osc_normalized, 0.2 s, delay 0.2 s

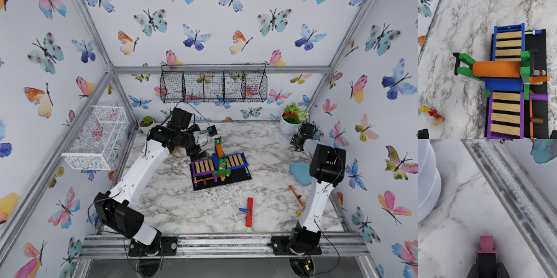R 558 -498 23, 62 -35 -71, -49 -87 0, 15. L 334 87 287, 38 -55 -74, -92 -27 -28, 94. Camera -117 68 881, 63 0 -78, -1 -100 0

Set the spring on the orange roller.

[-0.007, 0.004, 0.055, 0.002, 0.007, 0.000, 1.00, 0.000, 0.000, 0.000, 0.000, 0.000, 0.000, -1.00]
